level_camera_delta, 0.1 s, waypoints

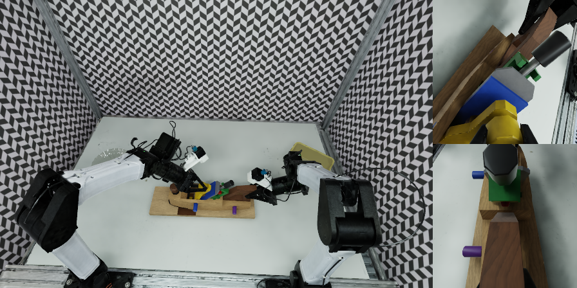R 119 720 386, -86 50 3, 4 1 100, 22. L -44 684 391, 77 64 -6, 38 -53 -75, 27. Camera 817, 1 76 65, 100 -1 0

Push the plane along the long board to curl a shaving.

R500500501500500500478 L502497505568554495473
